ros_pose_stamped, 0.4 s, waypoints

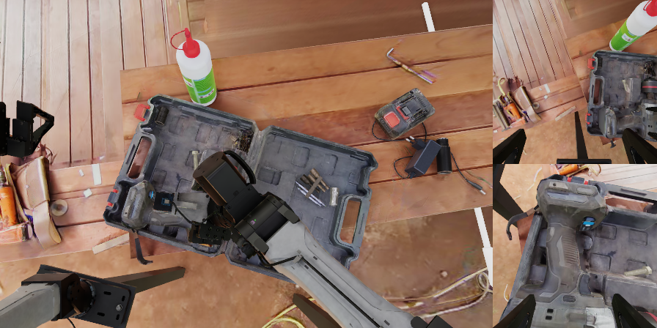R 218 115 96, -2 61 -79, 99 10 5, 76. L 270 357 317, 48 0 -88, 2 -100 1, 95. Camera 157 -1 769, 25 5 -97, 22 -98 0
right_pose: {position: {x: 0.2182, y: 0.1148, z: 0.0964}, orientation: {x: -0.628, y: -0.708, z: -0.234, w: 0.221}}
right_gripper: {position: 0.0762}
left_pose: {position: {x: 0.2701, y: 0.3574, z: 0.3166}, orientation: {x: 0.969, y: 0.009, z: 0.247, w: 0.003}}
left_gripper: {position: 0.0946}

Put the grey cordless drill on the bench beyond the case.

right_pose: {position: {x: 0.2038, y: 0.1621, z: 0.0449}, orientation: {x: -0.611, y: -0.730, z: -0.194, w: 0.235}}
right_gripper: {position: 0.0760}
